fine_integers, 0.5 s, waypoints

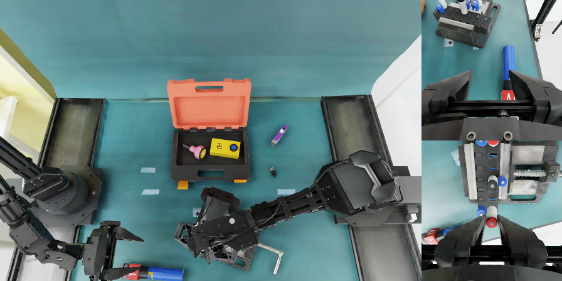R -154 12 131, 2 -3 -100, -34 -94 2, 16. L -178 200 113, -2 -79 -61, -100 3 0, 60. Camera -202 -7 873, 42 1 -91, 0 -100 -2
-15421,1247,13116,30650,-5442,340,1602,-17790,19981,11296,16508,-16957,8127,6037

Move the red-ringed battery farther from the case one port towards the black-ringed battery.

-15324,985,11590,30602,-5292,446,0,-15555,18306,12425,16241,-16258,8881,6180
